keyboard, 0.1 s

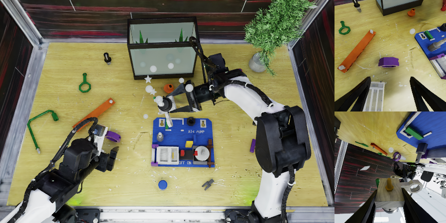R 23 709 354, -91 37 -16, 29 32 -90, 48. L -203 784 230, 25 69 68, 94 0 -35, 79. Camera 857, 1 91 42, 100 -1 0

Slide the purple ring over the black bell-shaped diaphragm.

R> x12 L> a1 f4 k1 j1
